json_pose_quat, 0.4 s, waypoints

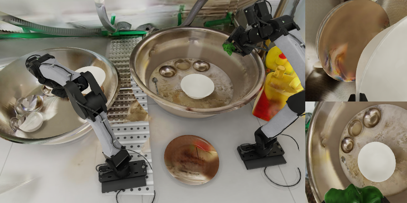R 320 -203 370, 66 17 -73, -45 -68 -57, 53. L 345 491 191, 43 -33 -84, 69 -49 54, 6. Camera -436 254 944, 65 -11 -75, -16 -99 0
{"right": {"position": [0.320, -0.203, 0.370], "rotation": [0.213, -0.868, 0.335, -0.299], "gripper": 0.053}, "left": {"position": [0.345, 0.491, 0.191], "rotation": [0.255, 0.854, 0.438, 0.121], "gripper": 0.006}}

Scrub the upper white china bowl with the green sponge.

{"right": {"position": [0.324, -0.205, 0.377], "rotation": [0.200, -0.857, 0.354, -0.317], "gripper": 0.050}, "left": {"position": [0.350, 0.509, 0.194], "rotation": [0.241, 0.864, 0.419, 0.137], "gripper": 0.000}}
